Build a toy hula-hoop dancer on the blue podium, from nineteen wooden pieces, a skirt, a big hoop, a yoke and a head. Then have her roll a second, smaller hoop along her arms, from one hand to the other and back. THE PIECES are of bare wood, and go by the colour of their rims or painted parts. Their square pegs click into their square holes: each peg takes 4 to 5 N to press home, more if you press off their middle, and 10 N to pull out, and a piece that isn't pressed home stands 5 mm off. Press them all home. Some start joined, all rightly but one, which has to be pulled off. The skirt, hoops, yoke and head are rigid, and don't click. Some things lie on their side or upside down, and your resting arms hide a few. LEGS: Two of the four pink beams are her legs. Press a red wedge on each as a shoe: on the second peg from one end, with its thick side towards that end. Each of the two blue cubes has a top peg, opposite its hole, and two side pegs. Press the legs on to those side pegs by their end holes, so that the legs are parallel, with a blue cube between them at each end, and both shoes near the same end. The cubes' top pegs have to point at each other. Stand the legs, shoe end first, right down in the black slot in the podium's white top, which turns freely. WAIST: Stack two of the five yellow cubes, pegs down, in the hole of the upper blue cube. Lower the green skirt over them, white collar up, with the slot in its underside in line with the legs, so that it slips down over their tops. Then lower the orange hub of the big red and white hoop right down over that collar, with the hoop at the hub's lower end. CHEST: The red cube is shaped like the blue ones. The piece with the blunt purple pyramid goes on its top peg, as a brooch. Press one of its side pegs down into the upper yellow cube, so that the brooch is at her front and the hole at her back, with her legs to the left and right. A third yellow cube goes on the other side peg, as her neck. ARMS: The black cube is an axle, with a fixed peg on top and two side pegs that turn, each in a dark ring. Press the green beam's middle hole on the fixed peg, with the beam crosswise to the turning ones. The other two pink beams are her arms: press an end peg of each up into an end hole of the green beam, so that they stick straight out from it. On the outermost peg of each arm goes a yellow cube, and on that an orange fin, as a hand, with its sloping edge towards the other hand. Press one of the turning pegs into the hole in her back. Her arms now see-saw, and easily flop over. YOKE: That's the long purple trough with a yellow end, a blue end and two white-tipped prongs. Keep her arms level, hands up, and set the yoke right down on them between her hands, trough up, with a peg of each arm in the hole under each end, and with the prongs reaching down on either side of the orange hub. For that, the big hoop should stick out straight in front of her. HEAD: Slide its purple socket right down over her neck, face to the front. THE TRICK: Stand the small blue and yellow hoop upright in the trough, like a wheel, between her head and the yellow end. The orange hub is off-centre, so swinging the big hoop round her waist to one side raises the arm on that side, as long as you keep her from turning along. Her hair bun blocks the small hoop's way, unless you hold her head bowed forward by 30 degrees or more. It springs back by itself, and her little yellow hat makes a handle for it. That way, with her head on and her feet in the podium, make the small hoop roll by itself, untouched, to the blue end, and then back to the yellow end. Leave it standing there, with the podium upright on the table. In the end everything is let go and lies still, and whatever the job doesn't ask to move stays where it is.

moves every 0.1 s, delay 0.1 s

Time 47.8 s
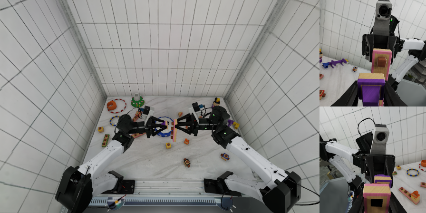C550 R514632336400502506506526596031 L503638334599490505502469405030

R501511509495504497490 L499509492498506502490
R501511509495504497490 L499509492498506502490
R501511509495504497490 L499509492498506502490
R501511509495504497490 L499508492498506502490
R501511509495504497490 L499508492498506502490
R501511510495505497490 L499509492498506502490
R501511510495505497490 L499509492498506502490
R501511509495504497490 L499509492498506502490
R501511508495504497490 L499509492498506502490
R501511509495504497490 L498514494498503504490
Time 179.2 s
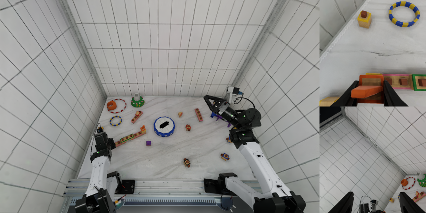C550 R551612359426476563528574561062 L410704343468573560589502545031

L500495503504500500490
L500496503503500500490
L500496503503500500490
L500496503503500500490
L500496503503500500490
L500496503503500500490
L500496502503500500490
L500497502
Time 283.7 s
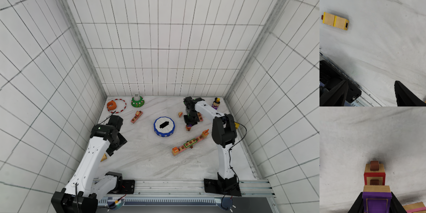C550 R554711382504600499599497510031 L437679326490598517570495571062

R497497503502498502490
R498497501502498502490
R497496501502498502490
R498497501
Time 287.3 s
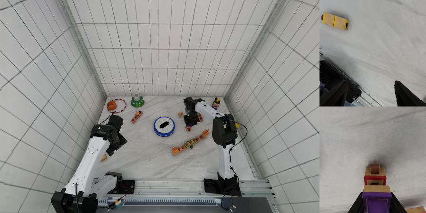C550 R554712383503600501599497512031 L437679326490598517570495571062

R498496501
R498496501
R498496501
R498496501
R498496501
R498496501
R498497500
R498498499
R499499498
R499499498
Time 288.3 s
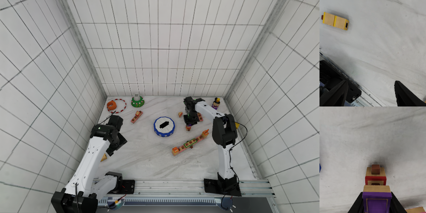C550 R553712383502600502599497512031 L437679326490598517570495571062

R499499498
R499499498
R499499498
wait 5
R501498499
R501498499
R501498499
R501498500
hold
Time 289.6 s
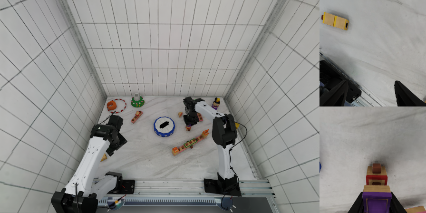C550 R553712383502600501599497513031 L437679326490598517570495571062

R501498500
R501498500
hold
R501498500
hold
R501498500
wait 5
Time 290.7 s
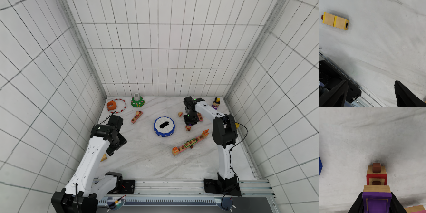C550 R553711383502600502599497513031 L437679326490598517570495571062

hold
R501502500
R501503500
R501504500
R501504500
R501505500
R501506500
R501507500
R500508500
R500509501
R499509502
R500515500499500499490
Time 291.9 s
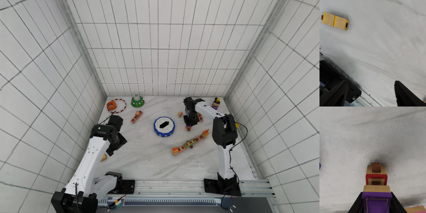C550 R553712382503600501599497513031 L437679326490598517570495571062

R501522498498500499490
R502525496496500499490
R502528494495500498490
R502527494494500498490
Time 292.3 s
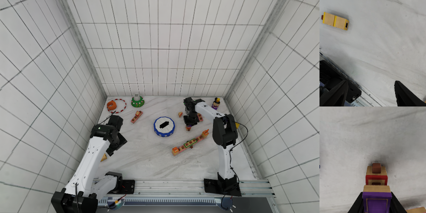C550 R553712382502600502599498513031 L437679326490598517570495571062

R502527494494500498490
R502527494494500498490
R502527494494500498490
R502527494495500498490
R502527494495500498490
R501513498497500499490
R500500502499500500490
hold
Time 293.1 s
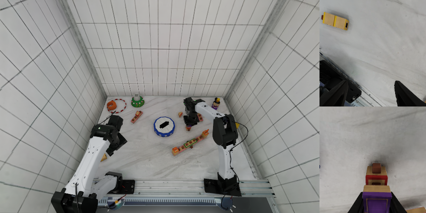C550 R553712382502600502599498513031 L437679326490598517570495571062

R500501502
R500504502
R500508503
R499511502
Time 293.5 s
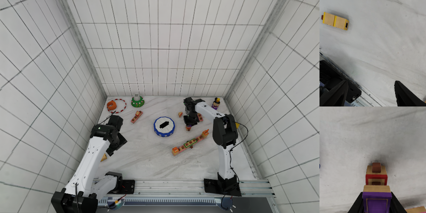C550 R553712382502600502599497513031 L437679326490598517570495571062

R499511502
R499510502
R500510502
R500510502
R500510502
R500510502
R500510502
R500510502
R500510501
R499510501
R499509501
R499509501
R500509501
R500509501
R501505504500500499490
R502500507
R498501507
R495501505
R499501503
R503496503
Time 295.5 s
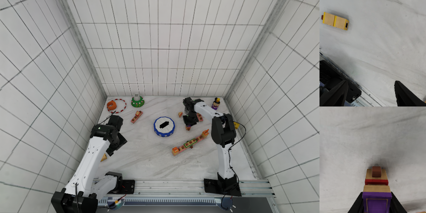C550 R553714383503600501599497513031 L437679326490598517570495571062

R504496503
R501497501
R499497500
R499497499
R499497498
R500497498
R500497498
R500496498
R500496498
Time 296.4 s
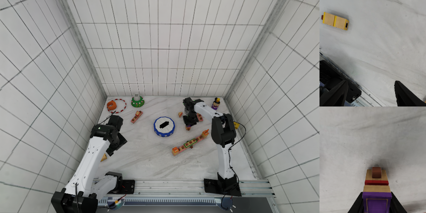C550 R553714383503600501599497513031 L437679326490598517570495571062

R500495498
R500495498
R500495498
R500495498
R500495498
R500495498
R500495498
R500495498
R500496499
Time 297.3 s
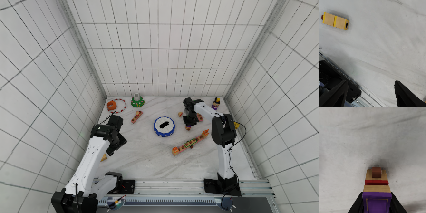C550 R553714383502600502599497513031 L437679326490598517570495571062

R500497499
R500497499
R500497499
R500497499
R500497499
R500497499
R500498499
R500498499
R500498499
R500498499
R501507497499499499490
R501516496497499499490
R502520493495499498490
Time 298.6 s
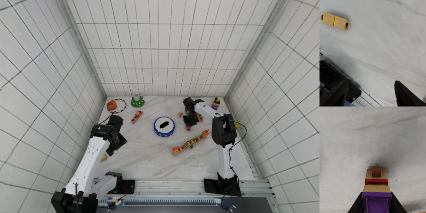C550 R553714383502600502599498513031 L437679326490598517570495571062

R503523491494499498490
R503522491494499498490
R503521491494499498490
R502519493494499498490
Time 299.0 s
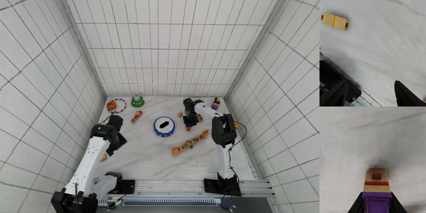C550 R553715383502600502599497513031 L437679326490598517570495571062

R502519493494499498490
R502519493494499498490
R502519493494499498490
R501505498498499499490
R499490502501499500490
R499490502
R499491502
R499495505
R499499506
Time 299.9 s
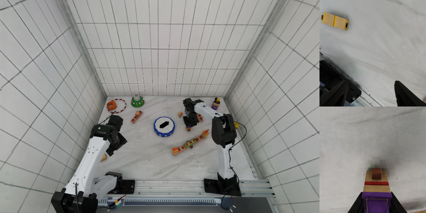C550 R553715382503600500599497513031 L437679326490598517570495571062

R498502507
R498502507
R499502507
R499502506
R499502506
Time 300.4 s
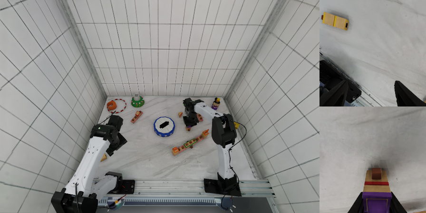C550 R553715382503600500599497513031 L437679326490598517570495571062

R499501506
R499501506
R499501506
R499501506
R499501506
R499501505
R499501504
R500501502
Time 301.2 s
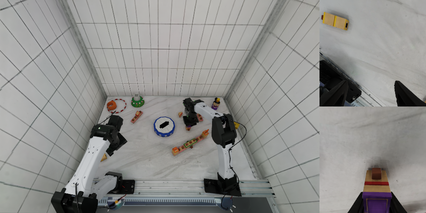C550 R553715383502600502599497513031 L437679326490598517570495571062

hold
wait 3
R502501501500500500533
R503501501500501500533
R503496501500501500529
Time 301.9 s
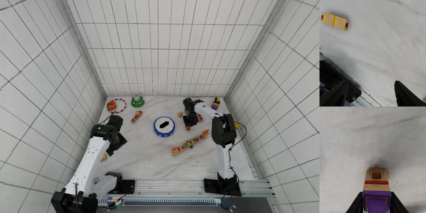C550 R553715383502600502599498513048 L437679326490598517570495571062

R502490500
R502481500
R502472500
R504462500500499499500
